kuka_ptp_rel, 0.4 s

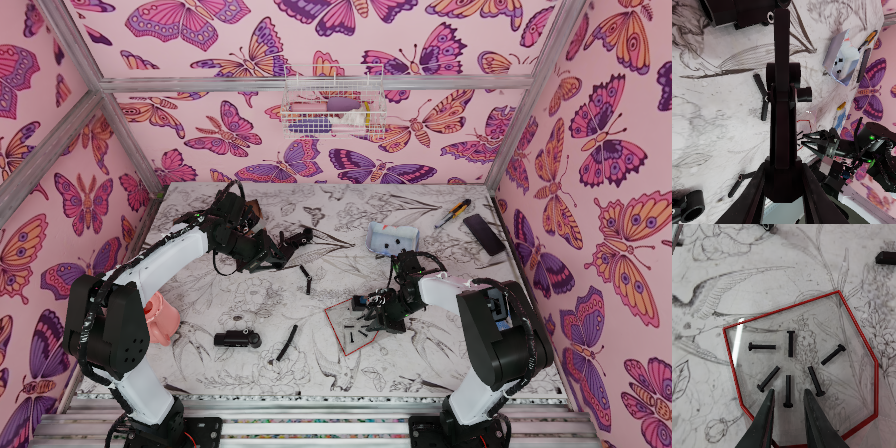R joints 16 95 45 -30 -36 -76, 245 -133 21, -4 60 -80, 100 7 0, 24. L joints -17 101 79 -46 35 -36, 357 96 142, 13 -65 -75, 17 -73 66, 30. Camera -116 -51 884, 62 0 -78, 0 -100 -1

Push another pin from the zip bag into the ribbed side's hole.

R: PTP_REL {A1 0.93, A2 -0.69, A3 1.41, A4 -0.32, A5 -1.39, A6 0.63}
R: GRIP(23.8)
L: GRIP(0.0)
